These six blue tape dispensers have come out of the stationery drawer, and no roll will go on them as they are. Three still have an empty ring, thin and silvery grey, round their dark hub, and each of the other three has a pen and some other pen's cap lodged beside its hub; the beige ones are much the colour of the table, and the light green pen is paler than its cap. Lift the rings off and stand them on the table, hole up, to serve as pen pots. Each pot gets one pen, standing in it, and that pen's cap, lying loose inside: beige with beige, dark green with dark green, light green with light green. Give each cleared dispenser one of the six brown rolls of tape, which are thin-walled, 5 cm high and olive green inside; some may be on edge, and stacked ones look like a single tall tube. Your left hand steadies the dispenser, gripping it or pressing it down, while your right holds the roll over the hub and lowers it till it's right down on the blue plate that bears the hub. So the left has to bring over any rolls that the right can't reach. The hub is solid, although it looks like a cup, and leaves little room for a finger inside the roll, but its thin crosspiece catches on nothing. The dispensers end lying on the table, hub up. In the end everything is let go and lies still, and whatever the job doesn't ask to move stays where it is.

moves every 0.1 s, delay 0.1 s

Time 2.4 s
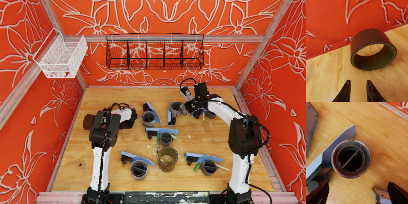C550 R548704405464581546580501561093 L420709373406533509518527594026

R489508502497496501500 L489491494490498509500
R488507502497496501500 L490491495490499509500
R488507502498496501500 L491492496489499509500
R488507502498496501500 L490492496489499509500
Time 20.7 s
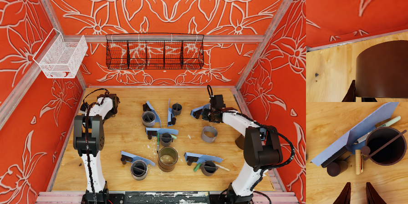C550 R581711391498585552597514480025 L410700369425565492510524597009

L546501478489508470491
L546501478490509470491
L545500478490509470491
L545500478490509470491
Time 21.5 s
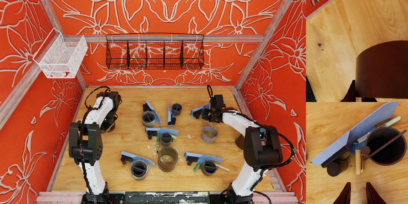C550 R581711391498585552597514480025 L433700359466593488540526588009

L548494480492509469491
L548493479492508469491
L549492480492508469491
L549491479492508469491
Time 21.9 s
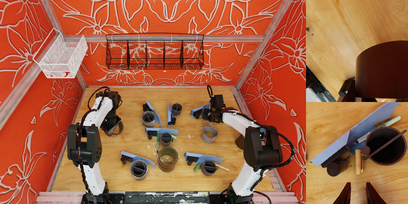C550 R581711391498586552597514479025 L443699355489598484553520583009

L551491479492508470491
L552491478492508469491
R499499501 L555491477492507469491
R499499502501499500500 L557492476492507469491
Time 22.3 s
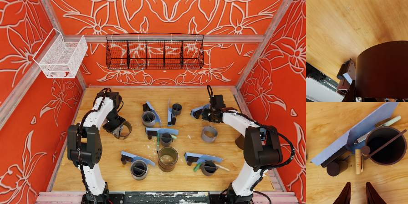C550 R581711391498586552597514479025 L453699352508597479562512577009

R500507507 L555495479493506472491
R501515512 L553499481495505475491
R501522515 L541509488497502482491
R501527517 L531519495500501487491
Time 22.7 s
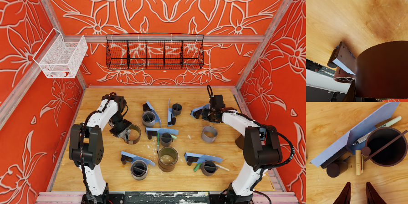C550 R581713392498586552597514479025 L466701346525592470569505572009

R501520513 L522513500501499490491
R500514513 L517514503501498492491
R500510513 L515515503501498492491
R500512512 L513518501499499493491
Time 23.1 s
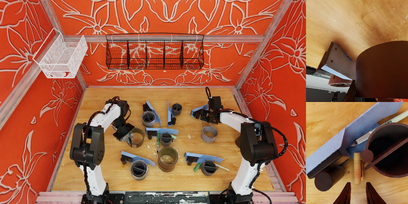C550 R581718394498586551597514479025 L469707344528591470570502571009

R500511509 L513512500498499493491
R500509508 L513511501498499494491
R500508509 L513511500497498494491
R501509509 L512513497496498494491
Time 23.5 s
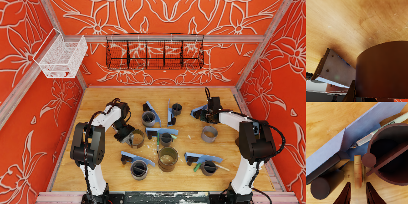C550 R581720396498586552597514479025 L469711345528592472570500571009

R501510508 L512512497496499494491
R501509507 L512509497496499494491
R501508507 L512508497496499494491
R500509508500499500500 L512509496496498494491
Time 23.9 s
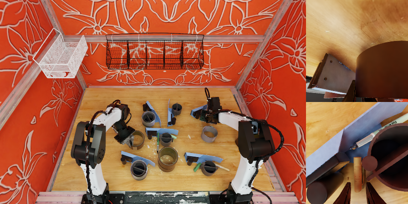C550 R581721396498586552597514479025 L469714345528591471570501571009

R500510507 L511510494495498494491
R501509506 L511507495495498494491
R501508504 L512504497495499494491
R501507504 L512502498496499494491
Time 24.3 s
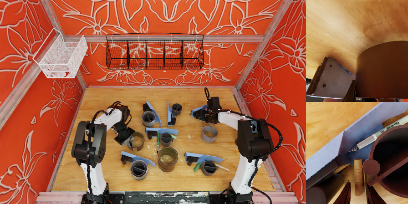C550 R581722397498586551597515479025 L469716344528591470570502571009

R501507504 L512501498496498494491
R500507504 L512500498497498494491
R500506503 L512500498497498494491
R500503503 L511500498497499495491
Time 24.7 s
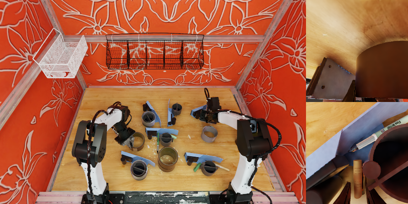C550 R581724397498586551597514480025 L470717344530590469570501571009

R500500503 L508500498498499496491
L505499499499499497491
L502498500
hold
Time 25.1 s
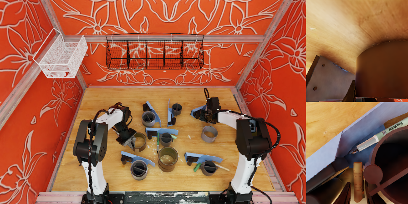C550 R581724398498586552597514480025 L472717343533589467570500572009

hold
hold
hold
R500500499500500500475 L499499500500500501516
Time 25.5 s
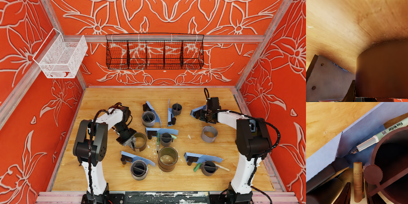C550 R581724398498586552597514480025 L472717343534588467570500572009

R500500499500500500475 L500499500500500501516
R500500499500500500485 L499499500500500501514
R500500499500500500485
R501500499500500500485
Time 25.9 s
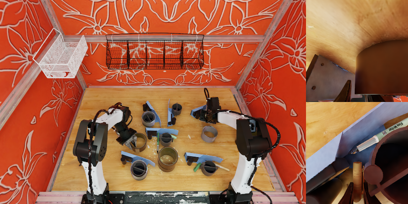C550 R581724398498586552597514480016 L472717343534588467569500572024

hold
R500493495 L496486499
R499487491 L494472497499501501500
R498481488 L493462503502503501500
R498475485501500500490 L493456508506506501500
R498470482 L495465514511511501500
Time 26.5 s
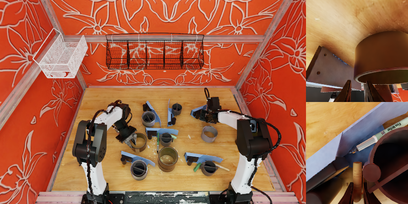C550 R581721398498585552597515480016 L472709345533589469570498571024

R498471480501501500490 L498476517514516502500
R498475480 L501485519515520503506
R497478480499500501490 L504489522517522504506
R496480480 L506492523518524504516
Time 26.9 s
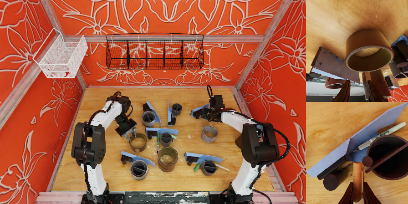C550 R582713395497583555597516481016 L473702352529593478580489559030

R496481480 L505496524518524504513
R496482480 L505499527519524504519
R495482479497501500490 L506500530520524504513
R496483476495502501490 L508500532521524504519
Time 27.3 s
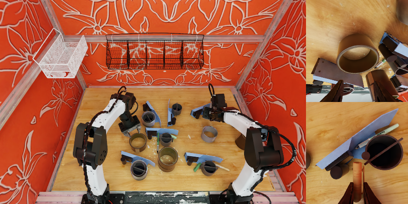C550 R582708393497583555597516481016 L475701356523596486590485541051

R496482473493503501490 L509500533521524504512
R499482470490505501490 L509500534522524504518
R499482469488507502490 L509499534522524503512
R500482468486509502490 L509499535523524503518
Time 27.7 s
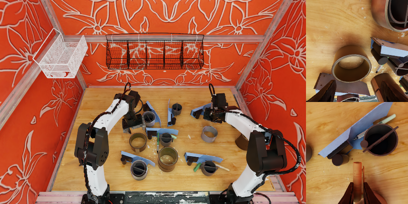C550 R581705387497587549596515478016 L478701361519598497597482518074

R500483466484510502490 L510498535523524503512
R500485465483510501490 L511497534523524504509
R501487464482510501490 L511497532523524504500
R502490463481510501490 L511497532523524504500
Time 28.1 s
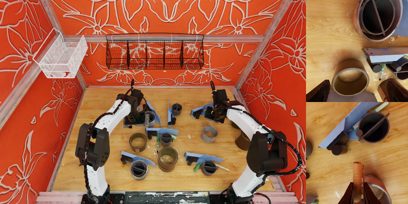C550 R581700381498593537594514468016 L481700369518598511598483491091

R502493463479510501490 L510497532524524504500
R501496463479510501490 L511495534525524503500
R501500463478510501490 L513493534525524503500
R501505463478509501490 L514494535524522502500
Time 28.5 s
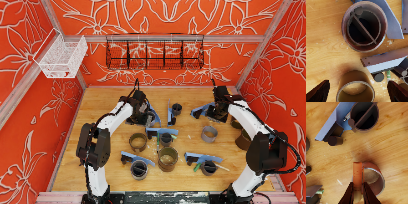C550 R581696375499597524590511459016 L483703374518596521594489468091

R501507466479508501490 L514495535523521502500
R501507472483507501490 L511496529518516502500
R501507476486505501490 L509500525514511502500
R501507479489504500490 L508504521511508501500
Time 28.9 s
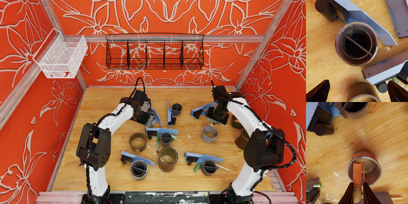C550 R581697370499599512588506454016 L486703379521593529588494453091

R501507482491503500490 L507508519508506501500
R501507483491503500490 L506511517507505502500
R501508483491503500490 L506512516506505502500
R501510482490503500490 L506510516506504501500
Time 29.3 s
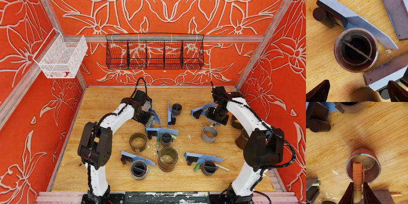C550 R581698369499600510588506452016 L487705381522593530586496449091

R502510482490503499490 L506510516506504501500
R502509482491503499490 L505508515506504501500
R502508482491503499490 L505505514506503501500
R502507483492503499490 L504503513506502501500
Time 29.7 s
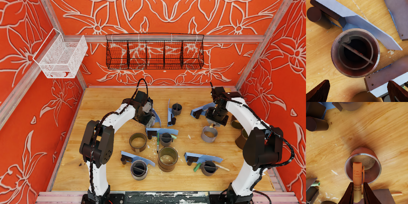C550 R581699368499600508587505452016 L487707382522593530585497447091

R502507483492502499490 L504501513506502500500
R502507483492502499490 L504501513506502500500
R502507483492502499490 L504501513506502500500
R502506484493502499490 L503501512506501500500
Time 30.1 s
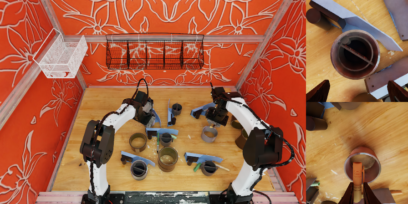C550 R581700367499600505587504451016 L488708383522592531584498446091

R502505489494501499490 L502500508504501500500
R501502494497501500490 L501500505
R501501498
hold
